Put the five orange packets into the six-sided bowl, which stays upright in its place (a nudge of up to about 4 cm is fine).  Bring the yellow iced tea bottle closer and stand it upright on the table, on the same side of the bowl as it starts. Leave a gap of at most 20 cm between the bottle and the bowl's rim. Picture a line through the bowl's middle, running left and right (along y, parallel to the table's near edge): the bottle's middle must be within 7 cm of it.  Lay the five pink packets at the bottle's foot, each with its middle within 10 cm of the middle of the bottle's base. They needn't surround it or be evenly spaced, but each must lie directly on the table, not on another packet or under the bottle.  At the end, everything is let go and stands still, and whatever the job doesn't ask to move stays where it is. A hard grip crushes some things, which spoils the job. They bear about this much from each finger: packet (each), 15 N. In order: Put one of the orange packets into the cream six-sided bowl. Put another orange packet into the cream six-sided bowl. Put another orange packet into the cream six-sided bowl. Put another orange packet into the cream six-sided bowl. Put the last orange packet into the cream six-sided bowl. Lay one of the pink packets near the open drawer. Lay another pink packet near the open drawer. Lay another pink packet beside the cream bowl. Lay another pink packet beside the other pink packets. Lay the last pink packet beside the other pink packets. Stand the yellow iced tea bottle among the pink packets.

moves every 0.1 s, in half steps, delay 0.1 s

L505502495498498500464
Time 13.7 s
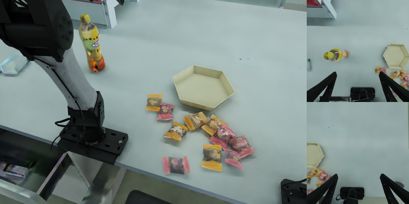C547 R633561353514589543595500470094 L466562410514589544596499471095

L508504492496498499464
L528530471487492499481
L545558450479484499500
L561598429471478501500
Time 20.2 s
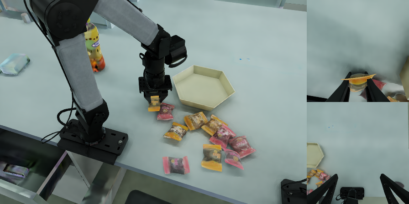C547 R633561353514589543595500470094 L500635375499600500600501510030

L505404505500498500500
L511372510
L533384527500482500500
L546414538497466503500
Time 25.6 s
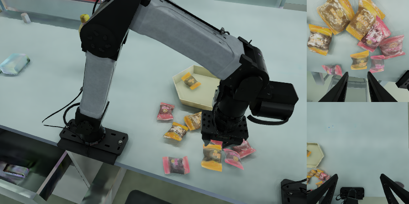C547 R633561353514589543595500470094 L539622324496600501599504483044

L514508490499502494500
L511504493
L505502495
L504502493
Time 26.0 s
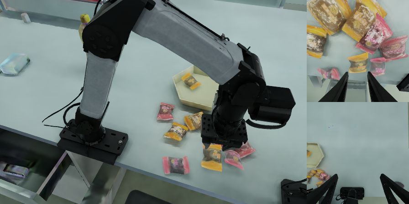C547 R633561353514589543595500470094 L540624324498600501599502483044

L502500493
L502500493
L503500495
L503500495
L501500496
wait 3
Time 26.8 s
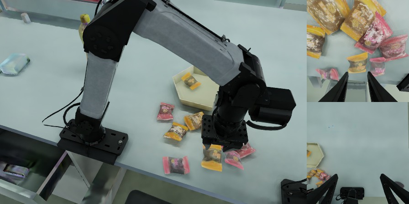C547 R633561353514589543595500470094 L541625324499600501599502483044

hold
L501510498
L501520498
L499538496
L495554497
L495554497
L501546498
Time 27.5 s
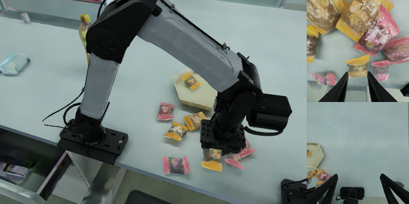C547 R633561353514589543595500470094 L540630323498600501598502482044

L506528499497498497496
L504518499
L502510500498498499495
L498506499498498500495
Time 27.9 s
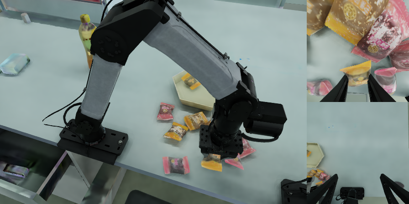C547 R633561353514589543595500470094 L541634323499600501598501482040

L498504499498498500495
L496504501499498502495
L496504501499498502495
L494506499499498502495
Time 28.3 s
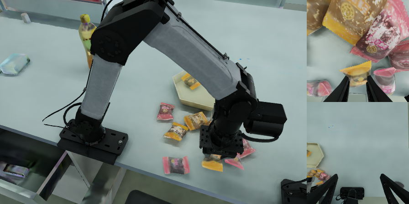C547 R633561353514589543595500470094 L541635323500600501598500482033

L493504498499500502495
L496504499500500502495
L496504499
L494504499
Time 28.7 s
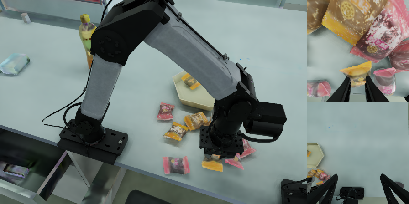C547 R633561353514589543595500470094 L541635323500600500598500483029

L494504501
L494502501
L494502501
L494502501
L496502501
L496502501
L496502501
L496502501
L496502501
L496502501
L496502501
L496502501
L496502501
L496502501
L496502501
L496476501
L496452501
L497410505
L510370508
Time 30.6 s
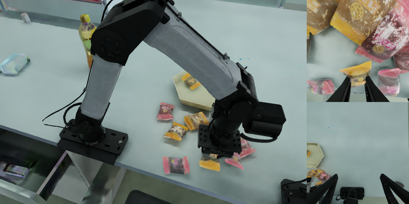C547 R634561353514589543595500470094 L538634323495600501598505483029

L526366541497508486500
L526378574496516484500
L520414623497526486500
L524440649497534486500
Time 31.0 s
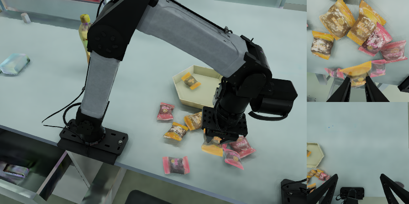C547 R634561353514589543595500470094 L539621330493600501598507481029

L528454658498544484500
L537456660498548482500
L542462654500552482500
L541472653500552484500
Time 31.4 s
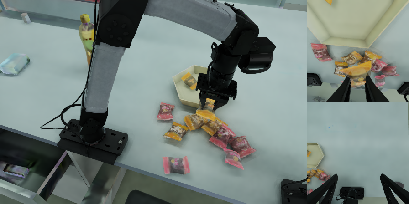C547 R634561353514589543595500470094 L540617356492600499595507470029

L535494617503546485500
L532510587503538485500
L530534546504530485500
L537550526506522482500
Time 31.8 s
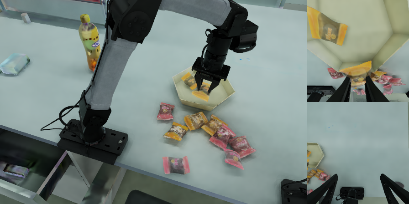C547 R634561353514589543595500470094 L540621374491600496590506456029

L537552518508514482500
L541546517507510480500
L546522520509506477500
L548504521511504477500
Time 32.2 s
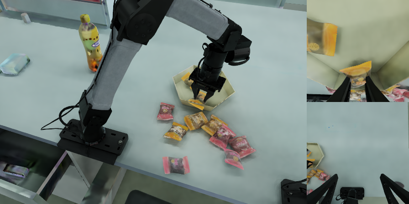C547 R634561353514589543595500470094 L539632374489599496587507451029

L546492520509504479500
L542488519509504479500
L537488518508504482500
L537488516508504482500
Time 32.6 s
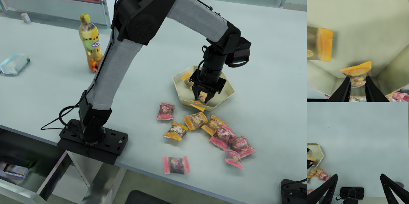C547 R634561353514589543595500470094 L540633375491600496587506451029

L537488516508504482500
L537488516508504482500
L535488516508504484500
L530488513507502486500
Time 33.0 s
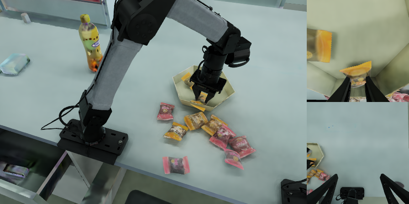C547 R634561353514589543595500470094 L540633375492600497586505450029

L526488512505502488500
L519488510504500491500
L512488507502500493500
L507488504
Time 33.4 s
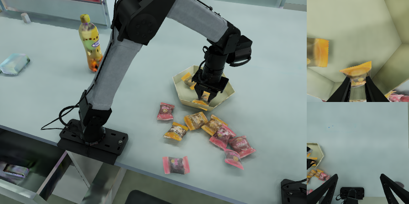C547 R634561353514589543595500470094 L544633376497600499586502449029

L502488501
L497488497
L495488497
L495490497
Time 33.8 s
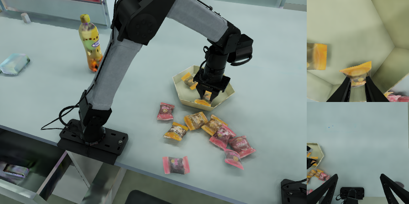C547 R634561353514589543595500470094 L545633377499600500586500449029

L493492498
L493494498
L495496497
hold
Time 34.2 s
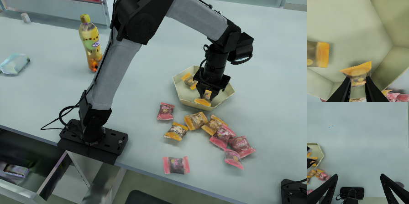C547 R634561353514589543595500470094 L545632377499600500586501449029

hold
hold
hold
L500500500500500500516
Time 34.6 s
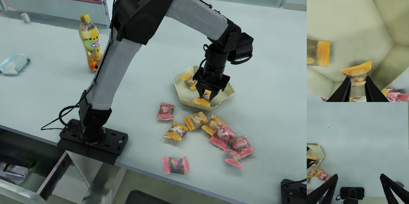C547 R634561353514589543595500470094 L544632377498600499586501449029

L500500500500500500516
L500500500500500500510
L500500500
hold
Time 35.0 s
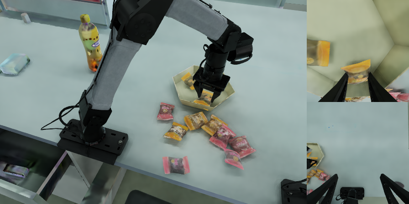C547 R634561353514589543595500470094 L544632377498600499586501449044

hold
L500474500
L500448500
L500412500
L495388497
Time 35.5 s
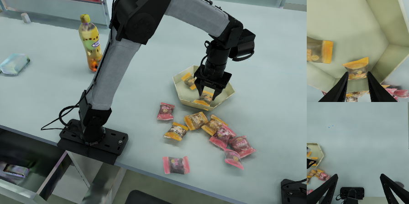C547 R634561353514589543595500470094 L545627377499600500586500449044

L471412472499498502500
L444446450498498507500
L411486413495494512515
L397508389495492512515
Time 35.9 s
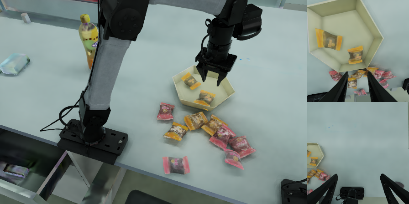C547 R634561353514589543595500470094 L545612376504600502586497449044

L392518378496490509508
L400516378499488502500
L419538396500486500500
L431562410500484500500
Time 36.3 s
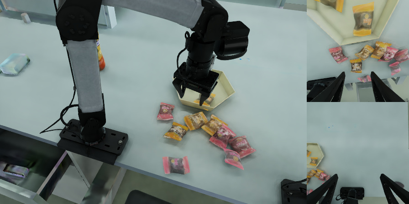C547 R634561353514589543595500470094 L525611353499600500586501448058

L458580446500484502500
L481584472500486500500
L502562493501488498500
L508544500501492496500
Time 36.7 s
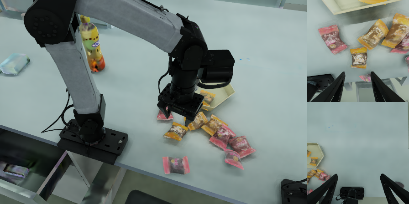C547 R634561353514589543595500470094 L516620343498600500587502451058

L509530502500494498500
L502526501
L496524501499496506500
L491524498499498506500
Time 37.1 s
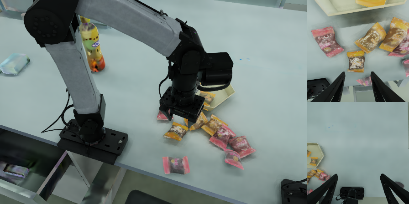C547 R634561353514589543595500470094 L519622344502600500588498453058

L489524498500498508500
L489524498500498508500
L490522500500498508500
L492516500
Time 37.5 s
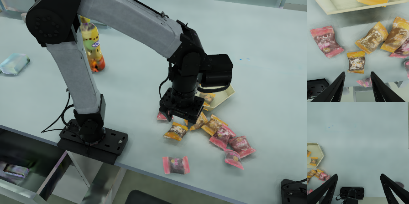C547 R634561353514589543595500470094 L518624344501600500589499454058

L496508501
hold
hold
hold
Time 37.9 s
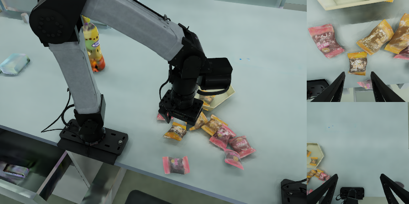C547 R634561353514589543595500470094 L517625344499600500589501454058

hold
L498510500
L498520500
L500536500500500500495
L502546500500500498495
L506544501501500496495
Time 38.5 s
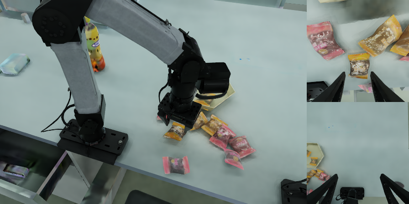C547 R634561353514589543595500470094 L516629343497600500589502454055

L510536500501500496495
L515522501501500494495
L515512503501500494495
L511504502501500496495
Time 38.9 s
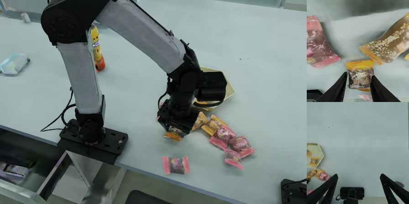C547 R634561353514589543595500470094 L516635343497600500589503454049

L506500501501500498495
L504500501500500498495
L502500501500500500495
L502500501500500500495
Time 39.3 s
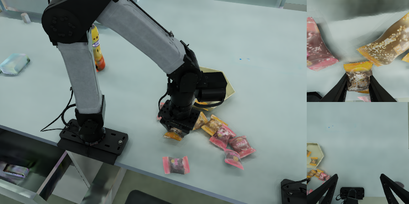C547 R634561353514589543595500470094 L517635343499600500589501454042

L502500500500500500495
L502498500500500500495
L502498500500500498495
L502498500500500498495
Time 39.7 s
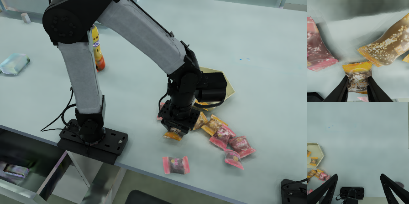C547 R634561353514589543595500470094 L517635343498600500589501454035

L502498500500500498495
L502498500500500500495
L502498500500500500495
L502498500500500500495
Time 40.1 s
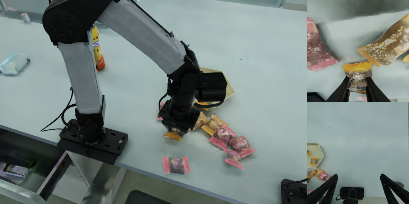C547 R634561353514589543595500470094 L517635343499600500589501454031

L500498500500500500495
L500498500500500500509
hold
hold
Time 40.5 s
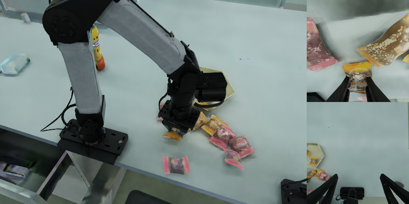C547 R634561353514589543595500470094 L517635343499600500589501454031

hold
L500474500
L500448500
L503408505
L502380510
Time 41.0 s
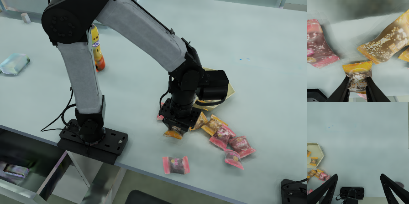C547 R634561353514589543595500470094 L518632344498600500589502455031

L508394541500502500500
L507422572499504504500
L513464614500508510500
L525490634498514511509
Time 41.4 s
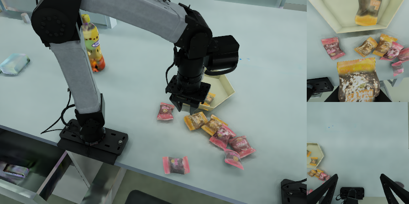C547 R634561353514589543595500470094 L523615352504600501590497457031

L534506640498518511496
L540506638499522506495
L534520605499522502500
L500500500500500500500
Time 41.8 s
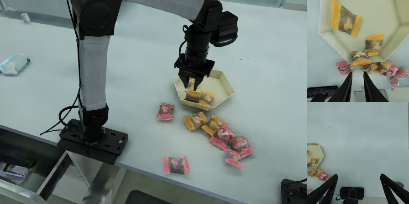C547 R634561353514589543595500470094 L530615375500600500590500456026

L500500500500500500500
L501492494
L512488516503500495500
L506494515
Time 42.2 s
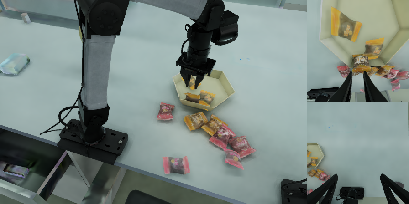C547 R634561353514589543595500470094 L530616376499600500589501455026

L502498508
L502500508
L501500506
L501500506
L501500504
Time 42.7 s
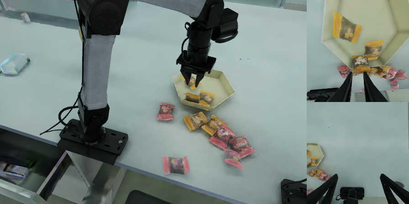C547 R634561353514589543595500470094 L531615377500600500590500455026

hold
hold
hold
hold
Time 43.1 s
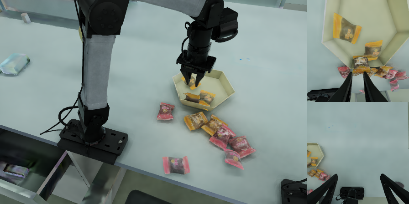C547 R634561353514589543595500470094 L531615377500600500589500455026

hold
hold
L502506500496498501524
L503512497491496504524
L509520494482494509513
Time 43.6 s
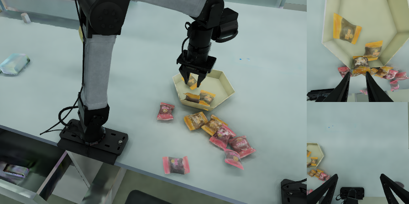C547 R634561353514589543595500470094 L531615378500600500589500455036

L511526487474492511500
L508524484474492511500
L503520479475492508500
L497508480481494507500
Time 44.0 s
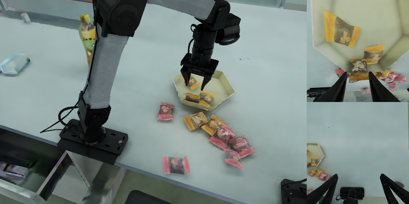C547 R634561353514589543595500470094 L533620378495599491590501457049

L498500482486496503500
L496498484492496502500
L497498486494496501500
L497500486494496501500
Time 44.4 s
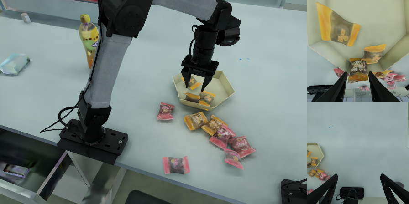C547 R634561353514589543595500470094 L533621378493599488591501458049

L497500488494496501500
L497500488
L498500492
L499500494
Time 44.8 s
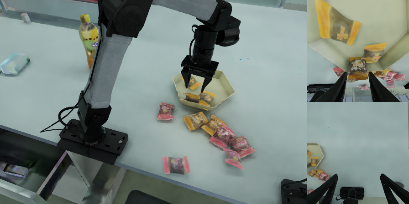C547 R634561353514589543595500470094 L533620377493599486591501459049

L497500497
hold
hold
L497512495
L496520493
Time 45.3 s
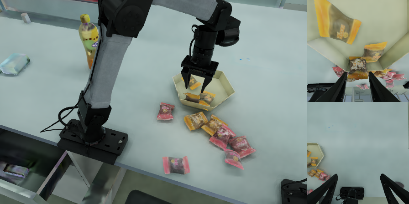C547 R634561353514589543595500470094 L533620376493599485592501460049

L496536491
L500544492
L507542496
L512538499502502493500
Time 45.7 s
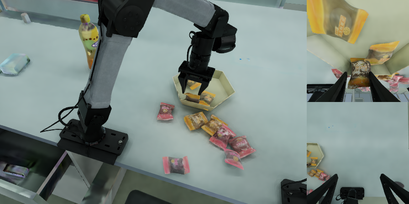C547 R634561353514589543595500470094 L530625375490598484592503460049

L515526504502502493500
L512522505
L509516504501502498495
L505512503501502498495
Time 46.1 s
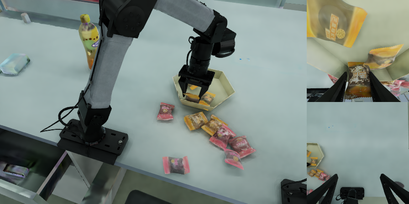C547 R634561353514589543595500470094 L531628375492598484592501460048

L504510501
L502510501
L502510501
L502508500
